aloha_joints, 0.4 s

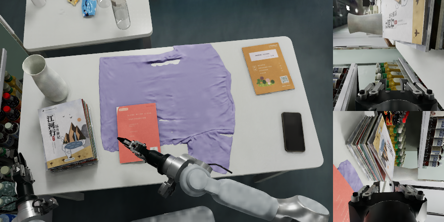R joints -42 55 -24 118 -58 -12 -23, 462 97 148, 65 71 -28, 18 21 96, 26. L joints 87 -63 -48 -109 61 7 8, 499 463 108, 96 21 -18, -18 -4 -98, 30. Camera 185 -4 1133, 33 -7 -94, -20 -98 0
[1.525, -1.107, -0.837, -1.902, 1.057, 0.115, 0.143, 0.33, -0.725, 0.958, -0.410, 2.052, -1.007, -0.216, -0.404, 0.29]

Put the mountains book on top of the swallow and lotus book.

[1.525, -1.107, -0.837, -1.902, 1.057, 0.115, 0.143, 0.34, -0.830, 0.928, -0.399, 2.133, -1.070, -0.285, -0.389, 0.29]
